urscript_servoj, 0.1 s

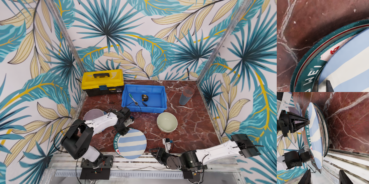R joints 101 47 8 3 32 110, 44 -48 80, 39 78 -50, -22 -44 -87, 43. L joints -35 88 48 -50 9 8, 179 147 32, -9 -13 -99, -68 -72 16, 10. Camera -105 49 886, 62 -1 -79, 1 -100 1
servoj([1.7570, 0.8180, 0.1436, 0.0594, 0.5623, 1.9159]) # right
rq_move(138) # right
servoj([-0.6150, 1.5302, 0.8396, -0.8737, 0.1528, 0.1439]) # left
rq_move(227) # left

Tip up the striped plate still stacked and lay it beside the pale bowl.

rq_move(136) # right
servoj([-0.6276, 1.5376, 0.8361, -0.8888, 0.2159, 0.1224]) # left
rq_move(228) # left
